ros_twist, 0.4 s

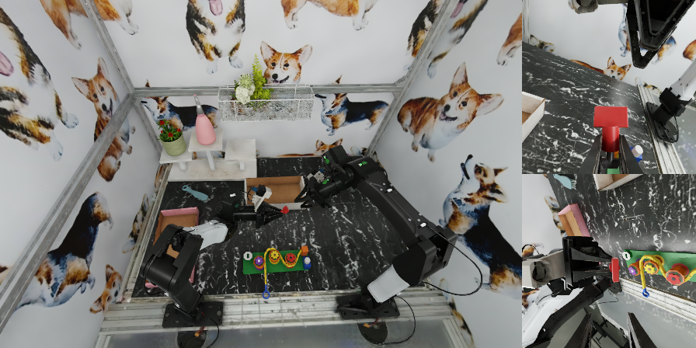R 276 -74 271, -1 71 -70, -25 -68 -69, 31. L 280 -5 201, 2 -99 -10, -93 -6 37, 14. Camera -121 78 895, 65 -3 -76, -4 -100 0

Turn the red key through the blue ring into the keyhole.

right_twist: {linear: {x: -0.001, y: 0.000, z: 0.000}, angular: {x: 0.00, y: 0.00, z: 0.00}}
right_gripper: {position: 0.032}
left_twist: {linear: {x: -0.001, y: -0.002, z: -0.002}, angular: {x: 0.00, y: 0.02, z: 0.01}}
left_gripper: {position: 0.000}
